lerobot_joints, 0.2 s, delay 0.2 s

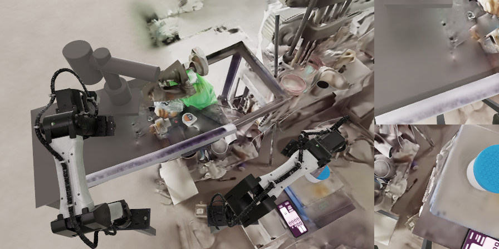R joints -60 76 70 -59 -6 -13, 170 -482 184, 30 -32 -90, -71 -70 1, 94. L joints 12 76 98 -84 7 11, 274 262 302, 48 -2 -88, -1 -100 2, 94. Camera -117 -37 967, 50 -1 -86, -4 -100 -1
{"right_j1.pos": -60.0, "right_j2.pos": 75.7, "right_j3.pos": 70.1, "right_j4.pos": -59.0, "right_j5.pos": -6.0, "right_j6.pos": -13.4, "right_grip.pos": 100, "left_j1.pos": 12.3, "left_j2.pos": 76.2, "left_j3.pos": 98.2, "left_j4.pos": -83.8, "left_j5.pos": 7.0, "left_j6.pos": 10.6, "left_grip.pos": 100}

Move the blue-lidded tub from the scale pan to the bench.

{"right_j1.pos": -66.0, "right_j2.pos": 81.1, "right_j3.pos": 68.8, "right_j4.pos": -51.0, "right_j5.pos": -5.2, "right_j6.pos": -9.5, "right_grip.pos": 100, "left_j1.pos": 12.3, "left_j2.pos": 76.2, "left_j3.pos": 98.2, "left_j4.pos": -83.8, "left_j5.pos": 7.0, "left_j6.pos": 10.6, "left_grip.pos": 100}
